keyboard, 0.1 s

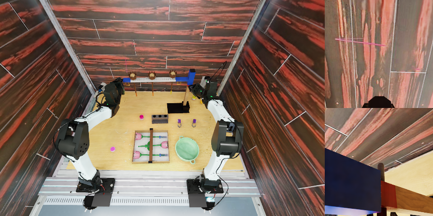R 208 596 666, -45 35 82, 66 75 4, 16. L -269 546 672, -6 -4 100, -2 -100 -4, 16. Camera 859, 2 78 63, 100 -2 0

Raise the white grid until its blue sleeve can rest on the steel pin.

R> x16 L> a1 x16
